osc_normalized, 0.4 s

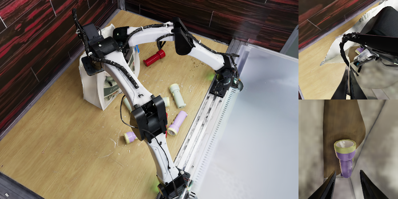R 480 -64 69, 27 -3 -96, 94 22 26, 54. L 453 67 252, 49 -24 -84, -54 -84 -7, 3. Camera -17 518 969, 25 -48 -84, -89 -46 0

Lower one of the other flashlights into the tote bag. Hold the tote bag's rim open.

[-0.043, 0.062, 0.369, 0.370, 0.037, 0.214, -0.21, 0.000, 0.000, 0.001, -0.003, -0.001, -0.003, 1.00]
